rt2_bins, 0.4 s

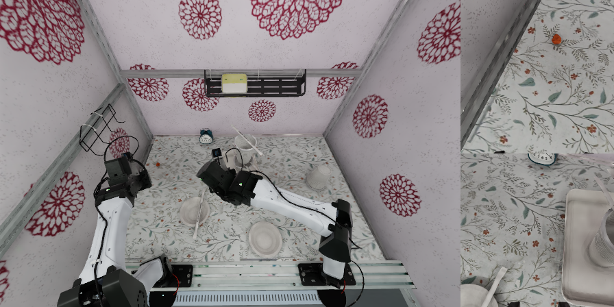R 310 102 231, 73 21 -65, 28 -96 0, 28. L 314 426 195, 65 25 -72, 36 -93 0, 47. Camera -54 60 800, 64 -1 -77, -1 -100 0

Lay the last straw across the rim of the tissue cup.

0 82 171 71 118 127 107 163 128 128 128 128 128 128 124
